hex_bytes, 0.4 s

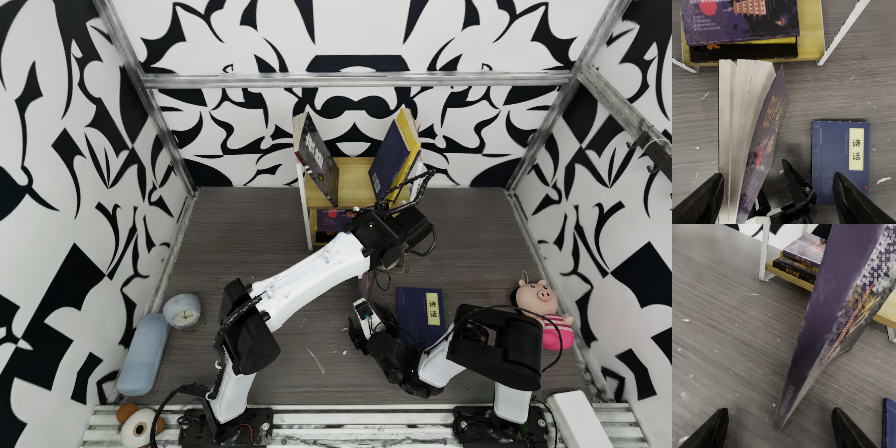R 77 852 371, -33 36 87, 87 -25 43, 72. L 98 669 429, 6 87 50, 100 -3 -8, 77. Camera 891, 0 78 62, 100 0 0

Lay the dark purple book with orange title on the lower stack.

91D80E85548C8BC8D25107FE8037FB8008037F52B2
